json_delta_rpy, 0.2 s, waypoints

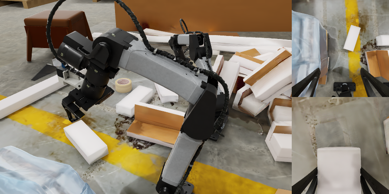R 339 -637 54, -14 -43 -89, -97 26 2, 83. L 279 277 310, 49 -1 -87, 2 -100 2, 93. Camera -143 626 684, 44 -72 -54, -85 -52 0

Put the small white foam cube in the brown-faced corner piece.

{"right": {"position": {"x": 42.9, "y": 43.3, "z": 41.7}, "rotation": {"roll": 1.7, "pitch": -1.2, "yaw": 13.7}, "grip": 0.85}, "left": {"position": {"x": -0.1, "y": 0.0, "z": 0.0}}}
